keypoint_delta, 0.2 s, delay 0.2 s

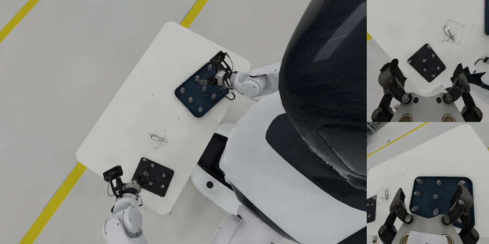R 111 802 386, -74 52 43, 63 28 73, 121. L -211 803 -89, -10 85 52, 87 -18 46, 121. Camera 972, 0 98 18, 100 0 0

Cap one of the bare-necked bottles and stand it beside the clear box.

R513502472522548477500490507 L518508508538541412504499507
